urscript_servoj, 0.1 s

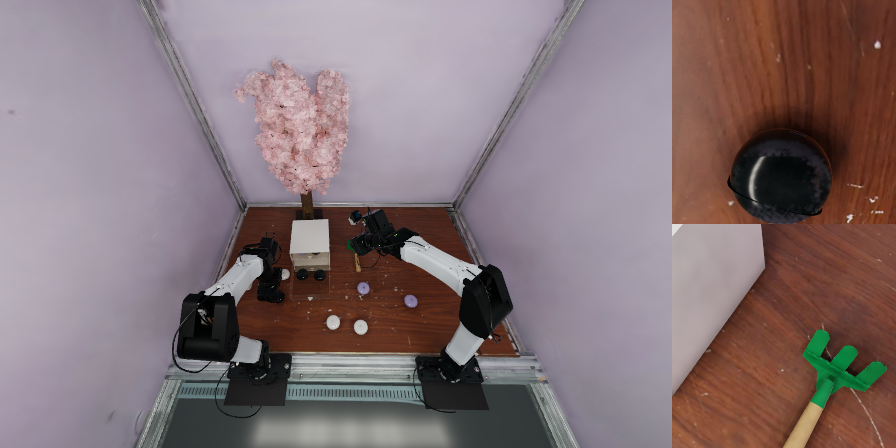R joints 36 101 81 -29 1 -1, 387 -23 178, 54 38 -75, 59 -81 1, 54. L joints -4 83 53 -59 0 -94, 231 293 71, 1 0 -100, 100 2 1, 70. Camera -116 50 876, 64 2 -77, 1 -100 -1
servoj([0.6289, 1.7551, 1.4183, -0.5098, 0.0139, -0.0094]) # right
rq_move(96) # right
servoj([-0.0632, 1.4530, 0.9206, -1.0290, -0.0060, -1.6459]) # left
rq_move(51) # left

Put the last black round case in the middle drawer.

servoj([0.6285, 1.7466, 1.3941, -0.4760, -0.0039, -0.0060]) # right
rq_move(100) # right
servoj([-0.0760, 1.4705, 0.9079, -1.0072, -0.0068, -1.6514]) # left
rq_move(49) # left
